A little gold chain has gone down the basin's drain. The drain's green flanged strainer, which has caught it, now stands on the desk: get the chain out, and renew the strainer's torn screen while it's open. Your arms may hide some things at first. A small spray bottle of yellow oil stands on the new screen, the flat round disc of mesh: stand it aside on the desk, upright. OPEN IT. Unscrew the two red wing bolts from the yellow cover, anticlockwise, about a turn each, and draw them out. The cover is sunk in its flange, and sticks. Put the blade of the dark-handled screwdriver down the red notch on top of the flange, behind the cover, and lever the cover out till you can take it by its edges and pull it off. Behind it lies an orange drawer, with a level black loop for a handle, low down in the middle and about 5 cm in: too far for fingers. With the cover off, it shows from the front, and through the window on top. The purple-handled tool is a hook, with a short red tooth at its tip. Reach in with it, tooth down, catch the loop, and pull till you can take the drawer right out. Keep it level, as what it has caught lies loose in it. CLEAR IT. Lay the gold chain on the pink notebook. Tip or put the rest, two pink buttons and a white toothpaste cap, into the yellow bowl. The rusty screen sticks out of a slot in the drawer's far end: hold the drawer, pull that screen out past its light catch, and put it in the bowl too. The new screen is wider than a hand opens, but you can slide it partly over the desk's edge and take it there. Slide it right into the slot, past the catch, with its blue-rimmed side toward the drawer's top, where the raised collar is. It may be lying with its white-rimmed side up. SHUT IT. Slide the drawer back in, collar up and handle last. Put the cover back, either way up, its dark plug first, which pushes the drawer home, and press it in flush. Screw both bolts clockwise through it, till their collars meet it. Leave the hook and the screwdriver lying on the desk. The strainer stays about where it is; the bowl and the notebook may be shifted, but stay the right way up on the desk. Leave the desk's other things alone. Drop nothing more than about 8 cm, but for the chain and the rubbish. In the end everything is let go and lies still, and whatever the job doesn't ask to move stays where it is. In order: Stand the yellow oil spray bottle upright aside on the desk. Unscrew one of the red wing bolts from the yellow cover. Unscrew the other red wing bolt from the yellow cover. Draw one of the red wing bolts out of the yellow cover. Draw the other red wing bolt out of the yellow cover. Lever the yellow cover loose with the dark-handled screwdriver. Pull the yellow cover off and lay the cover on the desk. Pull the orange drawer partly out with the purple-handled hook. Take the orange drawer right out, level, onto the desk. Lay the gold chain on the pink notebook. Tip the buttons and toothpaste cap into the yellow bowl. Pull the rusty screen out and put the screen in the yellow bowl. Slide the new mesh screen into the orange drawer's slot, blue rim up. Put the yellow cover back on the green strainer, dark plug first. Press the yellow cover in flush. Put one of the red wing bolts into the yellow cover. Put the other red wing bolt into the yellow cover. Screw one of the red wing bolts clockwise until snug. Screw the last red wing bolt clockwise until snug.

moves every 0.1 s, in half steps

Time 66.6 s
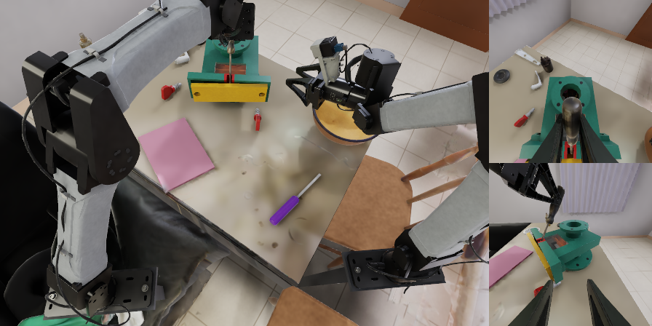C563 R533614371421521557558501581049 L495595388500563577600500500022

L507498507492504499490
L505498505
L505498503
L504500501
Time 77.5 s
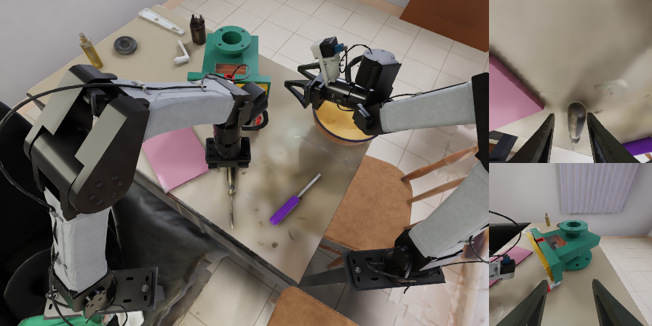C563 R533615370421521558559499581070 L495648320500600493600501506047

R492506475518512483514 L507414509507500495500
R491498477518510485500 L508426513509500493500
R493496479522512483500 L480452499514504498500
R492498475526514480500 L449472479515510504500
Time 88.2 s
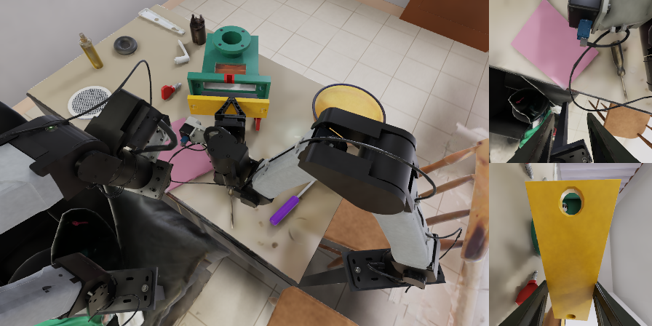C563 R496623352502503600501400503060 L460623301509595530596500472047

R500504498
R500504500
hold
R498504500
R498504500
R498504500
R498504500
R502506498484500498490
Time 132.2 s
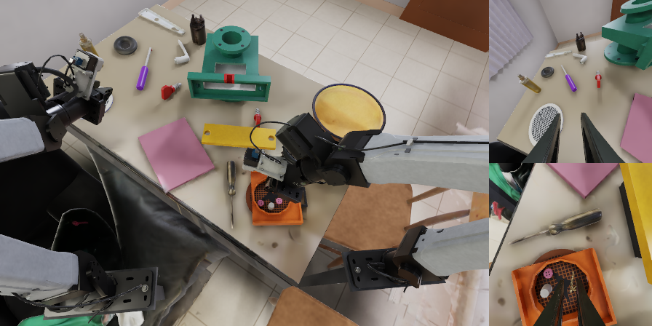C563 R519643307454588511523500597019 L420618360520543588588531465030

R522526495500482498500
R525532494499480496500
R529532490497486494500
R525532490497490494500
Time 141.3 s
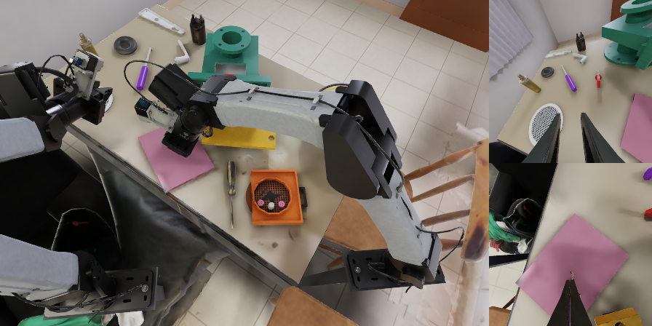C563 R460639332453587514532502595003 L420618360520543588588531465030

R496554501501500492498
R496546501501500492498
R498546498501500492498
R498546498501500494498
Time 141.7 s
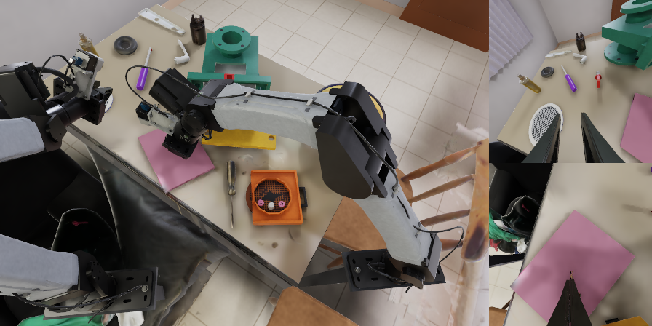C563 R460642333453587514532502595003 L420618360520543588588531465030

R498544500503500494498
R502548498501500492498
R505552495501500490498
R507554493499500490498
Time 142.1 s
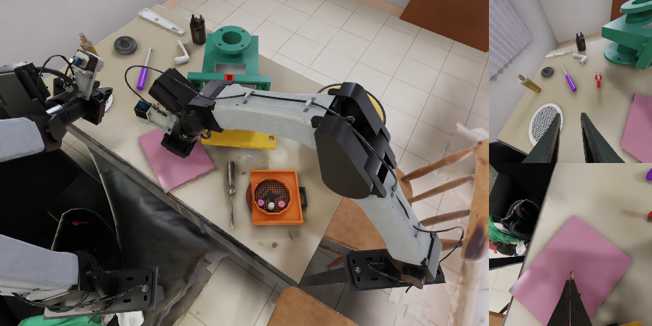C563 R458641333451586515532501595003 L420618360520543588588531465030

R509552493498500488498
R509552493498500488498
R509550493498500488498
R509548493498500488498
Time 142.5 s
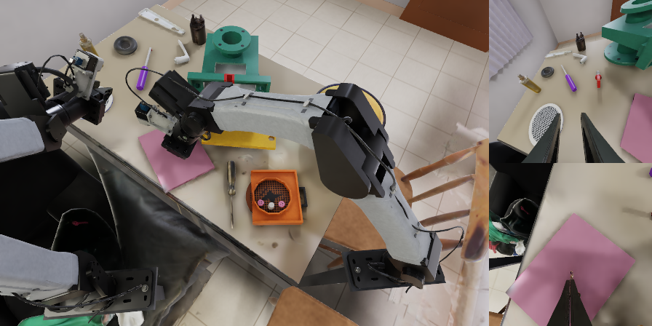C563 R459644333452587515532501595003 L420618360520543588588531465030

R507540493499500490498
R505522495501500494498
R504508499
R504504499500500498522
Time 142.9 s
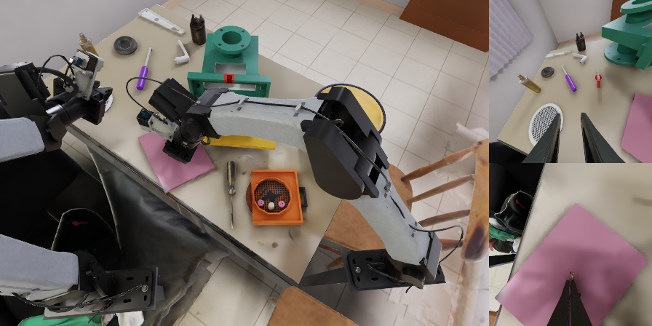C563 R459647332455588515532500595006 L420618360520543588588531465030

R504504499500500498522
R502502500500500498514
hold
hold
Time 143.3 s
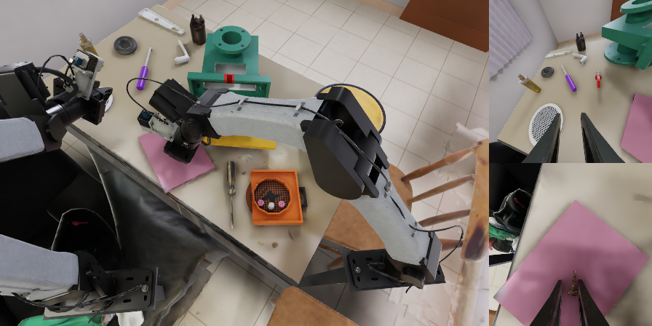C563 R460648332456589515532500595023 L420618360520543588588531465030

hold
hold
hold
hold
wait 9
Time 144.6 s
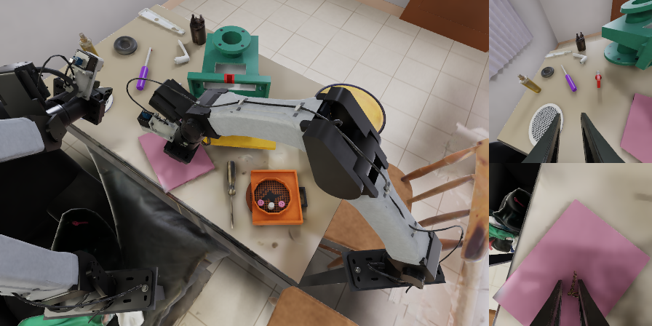C563 R460648332456589515532500595023 L420618360520543588588531465030

R512450500499500504540
R526402498497498508540
R547392489500496512527
R556384482503492522509
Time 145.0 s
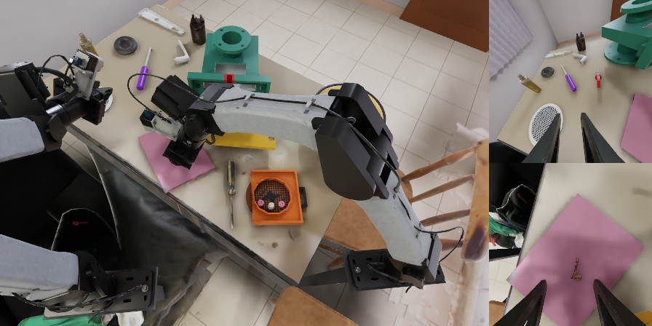C563 R464643329457589513531501595069 L420618360520543588588531465030

R570392482505492523505
R555424492502494518500
R561452489502492516500
R572472484502490518500
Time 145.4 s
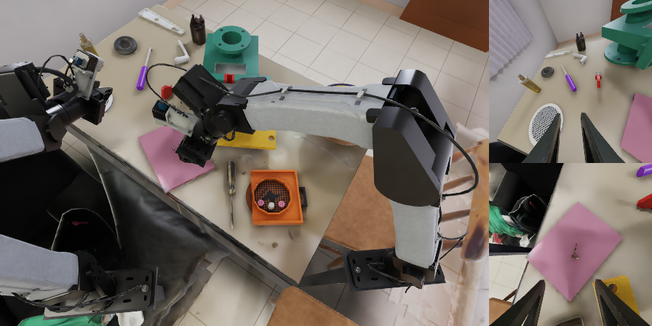C563 R472635327449585514528501596071 L420618360520543588588531465030

R591476475502488518500
R592468477503488520500
R589464475503488522500
R589470471503486524500
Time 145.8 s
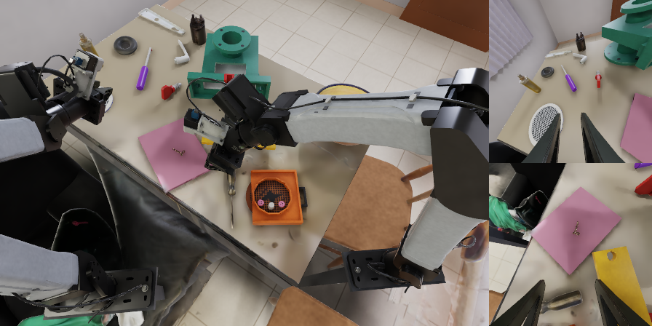C563 R487635323443581512523502597071 L420618360520543588588531465030

R566476479502488518500
R565480477502488518500
R571480474503486520500
R589482469503486522500
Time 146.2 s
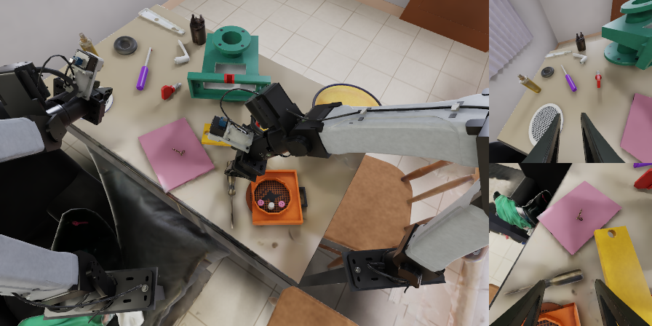C563 R498635320437577510519502598071 L420618360520543588588531465030

R564476479503488520500
R563478475503486520500
R569480470501486522500
R586482466501486524500
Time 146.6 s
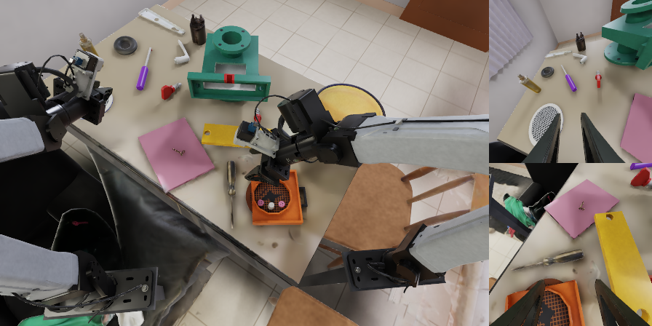C563 R509635317432572508515504599071 L420618360520543588588531465030

R563480473503486522500
R560478469503484524500
R568480466504484528500
R582480462502484530500
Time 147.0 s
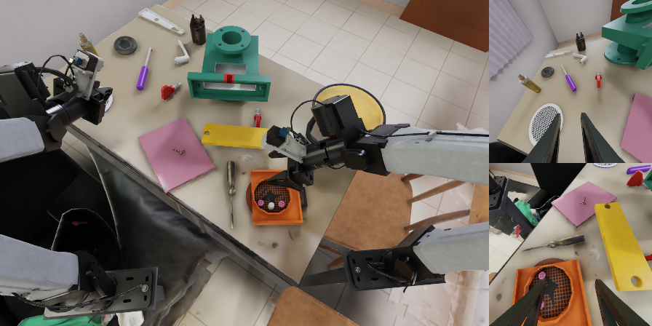C563 R521634315425566506512505599071 L420618360520543588588531465030

R558480468504484526500
R558478464506482525500
R567482458506482527500
R579480457508484531500
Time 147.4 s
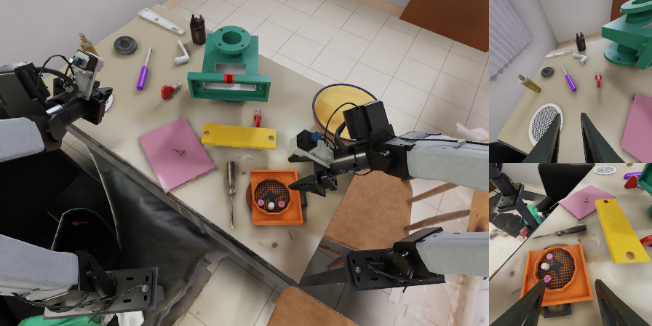C563 R533634311420560502509508599071 L420618360520543588588531465030

R554478464512484529500
R550480467516482530500
R554486466516484528500
R558492470520486526500
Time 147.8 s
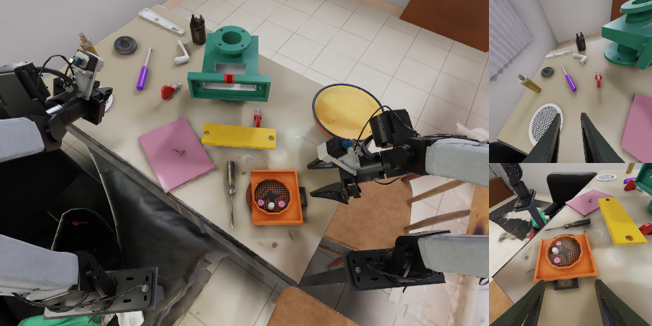C563 R544634307415553499505511599071 L420618360520543588588531465030

R539490478523486523500
R512500488527486516500
R495508495524488513500
R491514493515494508500
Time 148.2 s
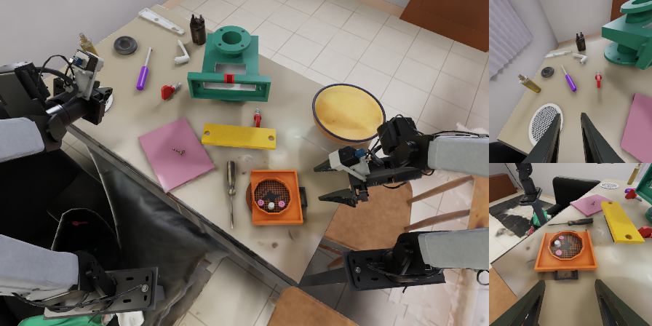C563 R547636307413550499499501600071 L420618360520543588588531465030

R489518481505496505500
R491516477
R491516477494498503500
R493516477492500501500
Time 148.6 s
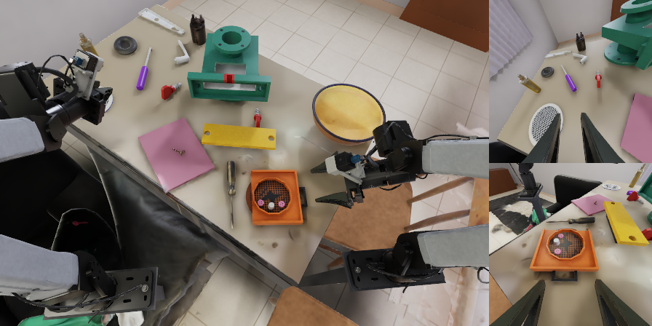C563 R546638306413550498496497600071 L420618360520543588588531465030

R493518477492500501500
R495520478492500501500
R497514478492500501500
R499508480494502501500
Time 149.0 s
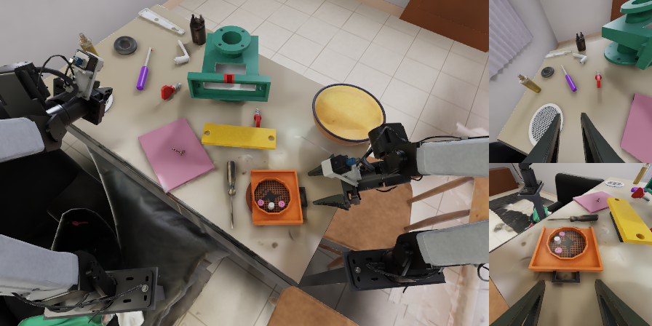C563 R545641306414550497495498600071 L420618360520543588588531465030

R499502482
R499502482
R498500484
R498498484
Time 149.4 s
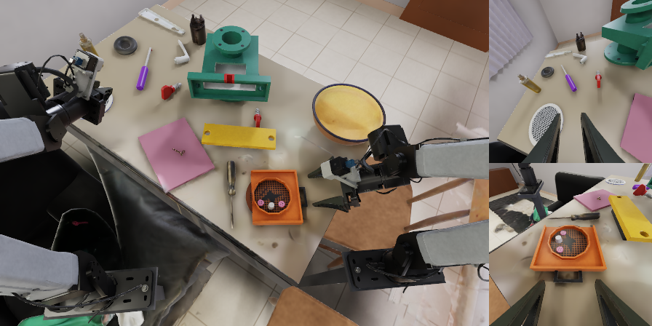C563 R545642304414551497496500600071 L420618360520543588588531465030

R499496490
R499494496
R498496498
R498496498
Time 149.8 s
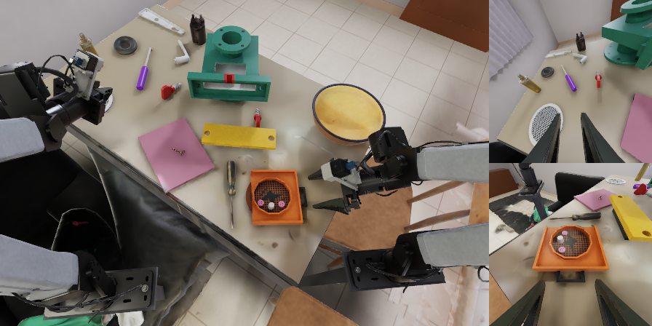C563 R545642304414551497497500600071 L420618360520543588588531465030

R498496498
R498496498
hold
hold
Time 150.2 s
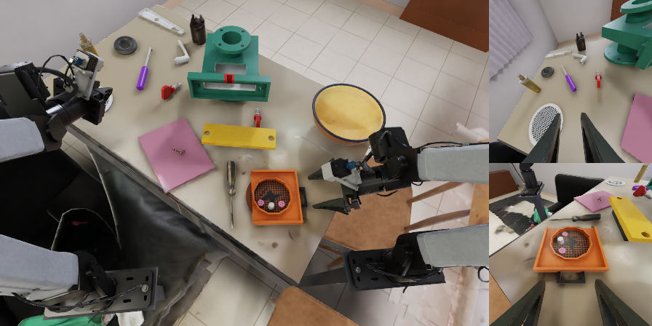C563 R545641303413550497497500600071 L420618360520543588588531465030

hold
hold
R494514501500498502500
R488530500
R483544494492500501500
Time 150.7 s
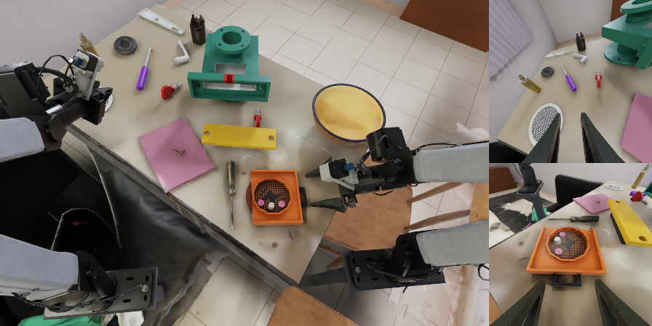C563 R544643305413548499495494600071 L420618360520543588588531465030

R482550488486500500500
R486542488484502500500
R490536489484502500500
R495524491486502498500
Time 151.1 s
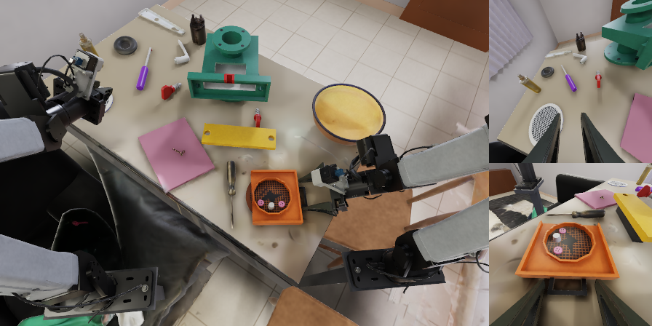C563 R541649304412547497495497600071 L420618360520543588588531465030

R497518492490502497500
R499514494494502497500
R501514494494502497500
R503514494494502497500
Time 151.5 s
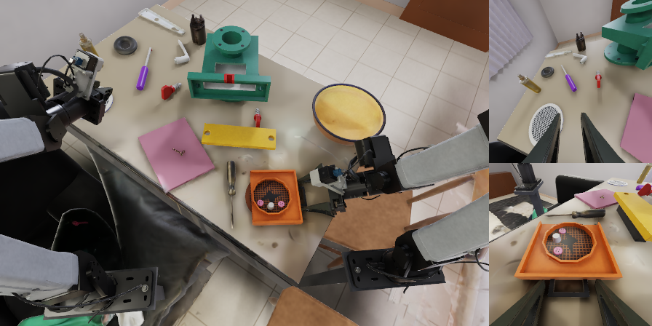C563 R540649304412547497496498600071 L420618360520543588588531465030

R503514494494502497500
R503512494494500497460
R503512494493500495460
R504512497497500494460
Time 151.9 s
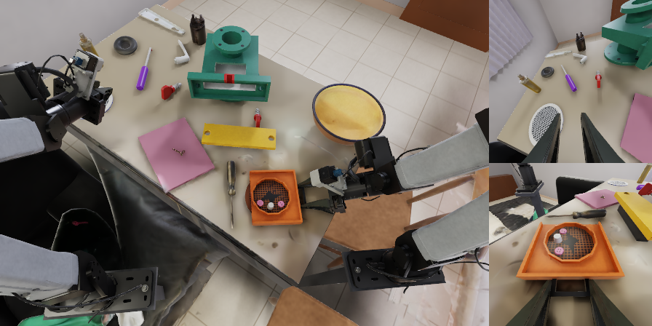C563 R540649304411546496496499600052 L420618360520543588588531465030

R504510499497500494460
R504510499497500494460
R501484510503502494490
R501458518507502493490
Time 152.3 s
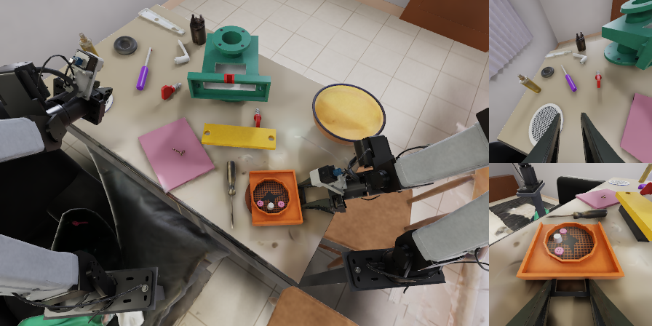C563 R540649303412547495495501600052 L420618360520543588588531465030

R501452510505504491490
R501452510507504495490
R498460512506504501490
R492466517509502507490
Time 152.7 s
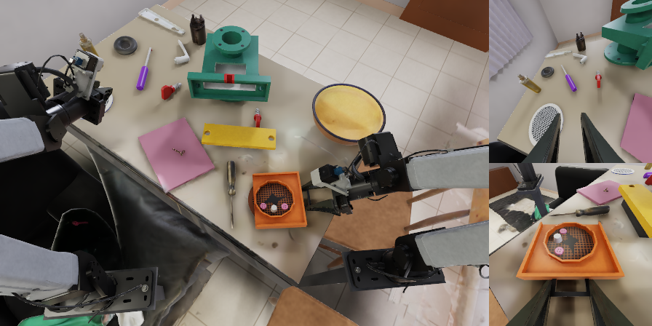C563 R542646301416554495497504600052 L420618360520543588588531465030

R491470519509500509490
R490470518509500509490
R490470518509500509490
R490470518509500509490
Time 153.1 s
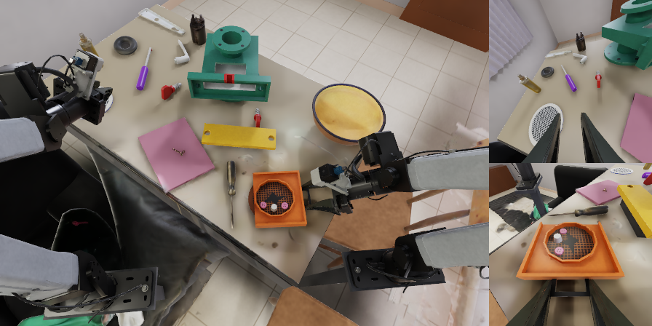C563 R542645302416554496497503600052 L420618360520543588588531465030

R490472516507498509490
R491478511505498509490
R493484505503498508490
R494488499501498508490
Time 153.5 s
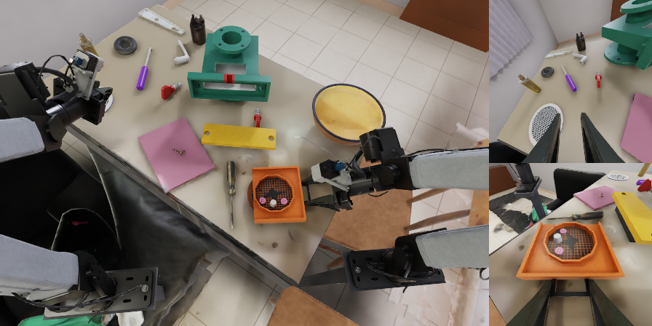C563 R541643303415552497497501600052 L420618360520543588588531465030

R496492501
R498494500
hold
hold
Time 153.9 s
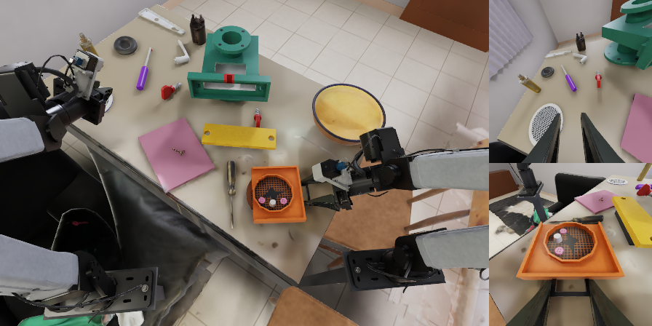C563 R541642303414550497497501600052 L420618360520543588588531465030

hold
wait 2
R500452502
R500404502
R511380521508504503490
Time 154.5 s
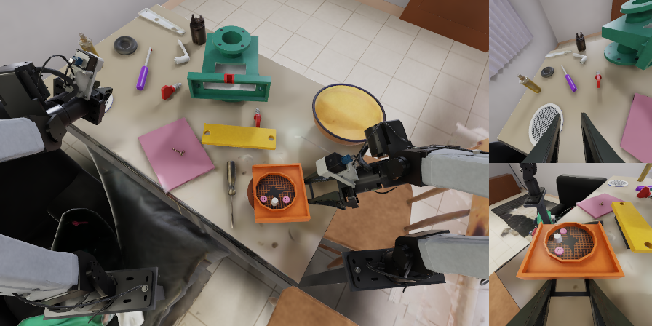C563 R541633302414551495497505600052 L420618360520543588588531465030

R521384537513508504490
R541424547509514505490
R552450555509518507490
R557466559509518507490
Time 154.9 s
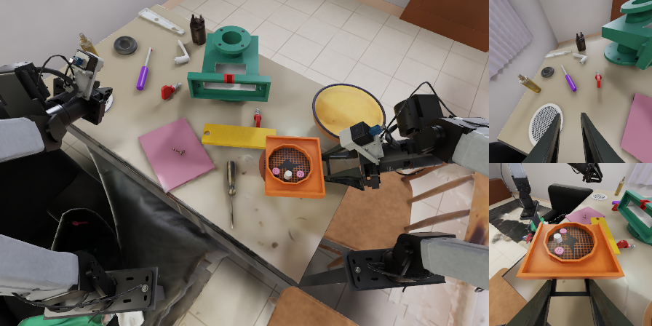C563 R548619310413548505507502600052 L420618360520543588588531465030

R559474558507518507490
R559478558509518507490
R561480560509518509490
R544486542505512507490
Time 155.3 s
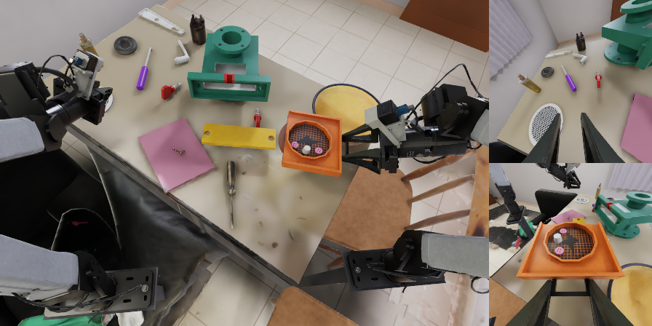C563 R558614320412545517519500598052 L420618360520543588588531465030

R544486542505512507490
R549484546503516508490
R561480558503520510490
R546486542501514508490
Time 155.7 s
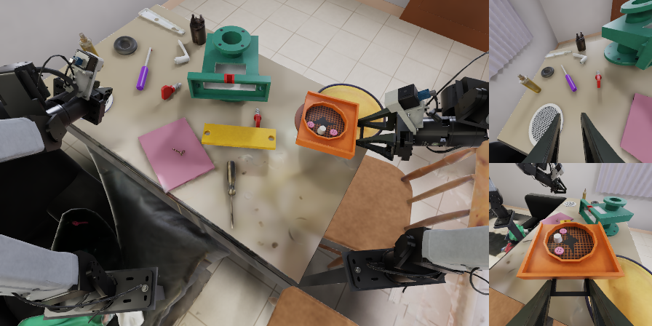C563 R566611328413542527528498596052 L420618360520543588588531465030

R546486542499514508490
R551486545499518510490
R558484554499522510490
R546488542497518510490
